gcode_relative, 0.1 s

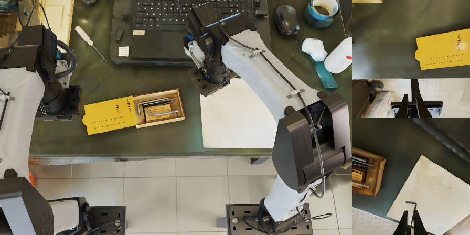R 319 -85 75, 2 0 -100, 51 -86 1, 9. L 239 251 104, -1 0 -100, 1 -100 0, 12. Camera -7 23 823, 31 -3 -95, -2 -100 3

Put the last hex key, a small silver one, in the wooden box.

T1 G91 G1 X-1.1 Y13.6 Z0.8 A0.0 B0.4 C2.9 S0.0
T2 G91 G1 X0.0 Y0.0 Z0.0 A0.0 B0.0 C0.0 S11.3
